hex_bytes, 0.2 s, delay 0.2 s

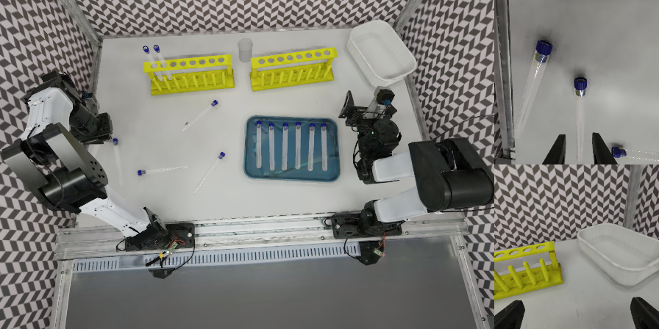R 348 696 427, 8 10 99, 99 7 -8, 92. L -431 758 315, -3 100 -1, 96 3 28, 25. Camera 836, 0 95 30, 100 0 0

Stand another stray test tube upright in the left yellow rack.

800800800800800800000800800800800800800BA4
